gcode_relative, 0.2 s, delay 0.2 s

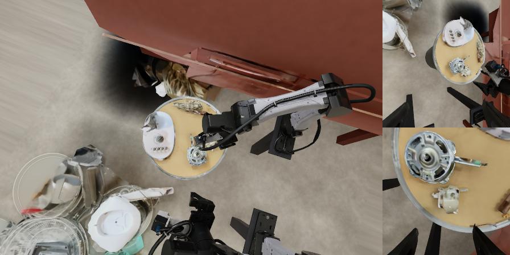R 283 -80 108, 17 14 -97, 65 -76 0, 67. L 305 192 296, 41 -41 -82, -2 -90 44, 92. Camera 318 133 991, 8 -24 -97, -95 -32 0

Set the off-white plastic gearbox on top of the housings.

T1 G91 G1 X1.7 Y0.0 Z-14.6 A-0.2 B0.7 C-0.2 S67.8
